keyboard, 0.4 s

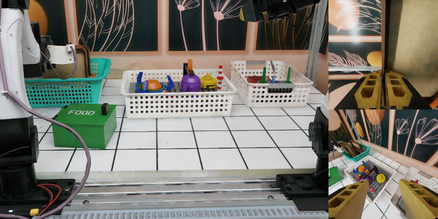R 243 114 1010, -64 36 68, 73 3 68, 59. L -363 221 1068, -7 2 100, 0 100 -2, 3. Camera 403, 0 37 93, 100 0 0

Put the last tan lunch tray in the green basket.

L> f12 s1 x3
